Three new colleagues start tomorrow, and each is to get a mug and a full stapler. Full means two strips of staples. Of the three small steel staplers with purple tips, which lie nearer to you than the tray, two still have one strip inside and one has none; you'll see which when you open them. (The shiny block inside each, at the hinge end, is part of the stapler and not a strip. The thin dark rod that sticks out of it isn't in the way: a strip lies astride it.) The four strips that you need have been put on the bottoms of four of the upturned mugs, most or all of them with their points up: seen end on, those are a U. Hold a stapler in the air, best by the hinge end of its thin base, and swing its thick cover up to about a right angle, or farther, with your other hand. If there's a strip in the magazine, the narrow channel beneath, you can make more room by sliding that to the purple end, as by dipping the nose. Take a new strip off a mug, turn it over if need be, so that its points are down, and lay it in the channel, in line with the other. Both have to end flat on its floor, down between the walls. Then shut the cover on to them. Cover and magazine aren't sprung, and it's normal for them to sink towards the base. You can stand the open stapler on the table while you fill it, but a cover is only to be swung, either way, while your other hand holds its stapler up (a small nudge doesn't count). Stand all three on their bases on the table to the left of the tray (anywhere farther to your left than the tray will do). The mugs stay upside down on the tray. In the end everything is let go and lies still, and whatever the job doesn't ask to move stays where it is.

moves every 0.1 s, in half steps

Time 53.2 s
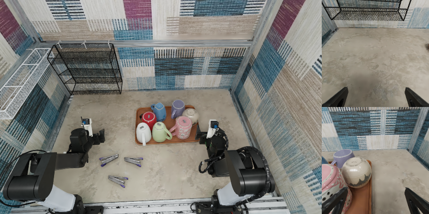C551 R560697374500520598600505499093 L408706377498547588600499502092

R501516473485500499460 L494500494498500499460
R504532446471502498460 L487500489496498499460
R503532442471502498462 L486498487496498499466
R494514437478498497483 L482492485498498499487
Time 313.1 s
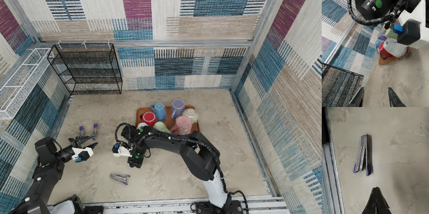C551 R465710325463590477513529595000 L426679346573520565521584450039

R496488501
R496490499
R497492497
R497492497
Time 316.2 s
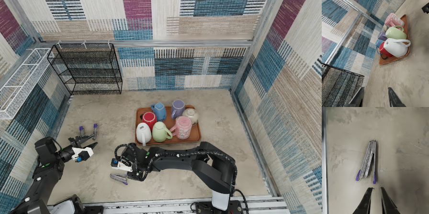C551 R462713318450587505509499600016 L426679346573520565521585451039

R497504501
hold
hold
hold
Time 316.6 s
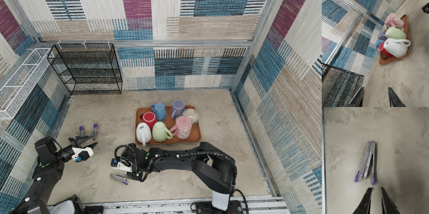C551 R462713319450586506510498600016 L426679346573520565521585451039

hold
R501510498
R501516496497500497500
R499520496496498494500
R500526494496498492500
R498532493494498492500
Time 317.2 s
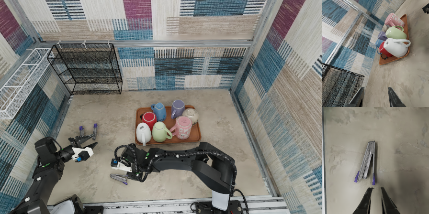C551 R462713319450586506510498600016 L426679346573520565521585451039

R499534491494498492500
R498528495496498492500
R497520497496500494500
R496514499
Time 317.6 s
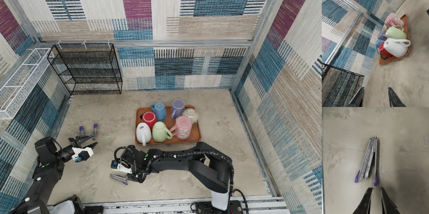C551 R462716318452588505509499600016 L426679346573520565521585451039

R498514499
R496512499
R496512499
R496510499
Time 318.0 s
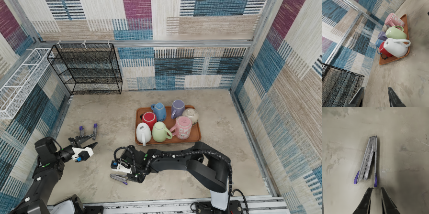C551 R462717318453588505510500600016 L426679346573520565521585451039

hold
hold
hold
hold
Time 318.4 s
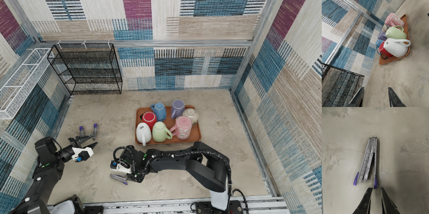C551 R461717318454588505510500600016 L426679346573520565521585451039

hold
hold
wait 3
R498504499
R496508499
